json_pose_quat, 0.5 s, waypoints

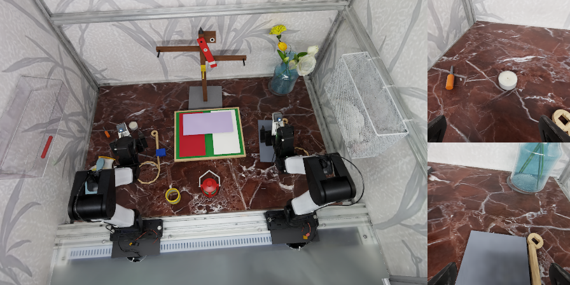R 382 -291 84, 90 -8 -42, -2 -99 13, 94. L 377 351 83, 86 29 -42, 29 -96 -5, 95. Camera -135 4 987, 45 -2 -89, -7 -100 -1
{"right": {"position": [0.382, -0.291, 0.084], "rotation": [0.061, 0.843, 0.024, 0.534], "gripper": 0.094}, "left": {"position": [0.377, 0.351, 0.083], "rotation": [0.101, -0.835, -0.111, -0.529], "gripper": 0.095}}

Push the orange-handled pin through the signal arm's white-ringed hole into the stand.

{"right": {"position": [0.402, -0.255, 0.109], "rotation": [0.044, 0.824, 0.030, 0.564], "gripper": 0.014}, "left": {"position": [0.395, 0.395, 0.075], "rotation": [0.112, -0.840, -0.158, -0.506], "gripper": 0.036}}
